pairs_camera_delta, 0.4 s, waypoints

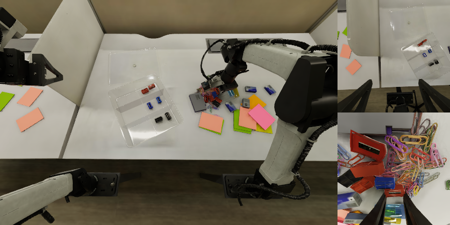R 261 -117 638, 2 39 92, -27 -89 38, 34. L -339 -95 328, 3 -5 100, 100 3 -3, 94. Camera 554, -1 -41 -91

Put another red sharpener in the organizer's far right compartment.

R: position x=+0 y=-25 z=-78 rotation rx=+9.3 ry=-1.4 rz=+0.0 grip=-10 | L: position x=+0 y=+0 z=+0
